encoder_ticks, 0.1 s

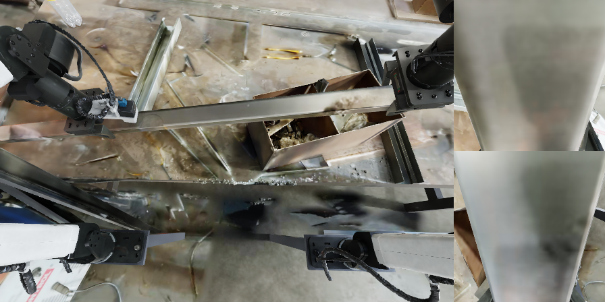R joints 3 91 97 -88 10 90, 295 -324 229, 15 -16 -97, -99 -4 -15, 48. L joints 3 90 71 -69 10 92, 284 299 114, 5 -17 -98, -100 -2 -5, 47. Camera 49 -3 551, 37 1 -93, 2 -100 0
2078,3079,3157,1043,2157,3074,48,2087,3073,2859,1268,2160,3096,47

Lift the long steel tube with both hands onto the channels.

2070,3062,3216,1011,2156,3083,6,2082,3032,2890,1281,2160,3092,2
